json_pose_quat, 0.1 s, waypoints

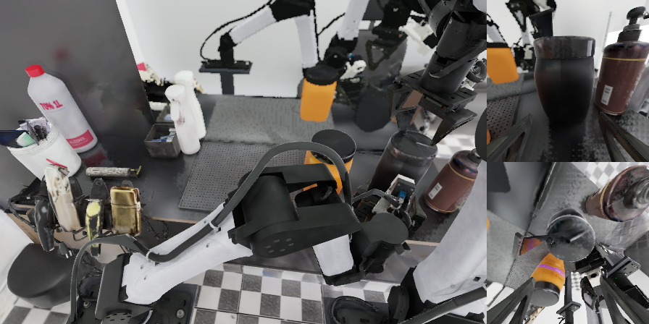R 328 -282 211, 0 1 -100, -85 -53 -1, 91. L 280 -280 56, 89 -46 1, -46 -89 -2, 91. Camera -105 -2 539, 69 10 -72, 10 -99 -4
{"right": {"position": [0.328, -0.282, 0.211], "rotation": [0.003, -0.875, 0.483, 0.000], "gripper": 0.091}, "left": {"position": [0.280, -0.280, 0.056], "rotation": [0.162, 0.683, -0.176, 0.690], "gripper": 0.091}}

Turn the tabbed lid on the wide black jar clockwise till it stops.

{"done": true}
